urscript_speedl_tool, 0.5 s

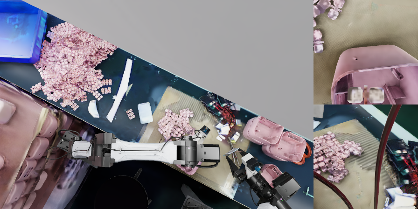R 296 858 -16, -48 40 78, 86 1 52, 53. L 124 890 -7, 15 99 -1, 75 -12 -65, 28. Camera 1014, 0 98 21, 100 0 0

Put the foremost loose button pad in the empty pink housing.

speedl(in_tool([0.000, 0.000, 0.000, 0.00, 0.00, 0.00]), a=5) # right
rq_move(120) # right
speedl(in_tool([-0.027, 0.029, 0.003, 0.02, -0.04, -0.06]), a=5) # left
rq_move(194) # left
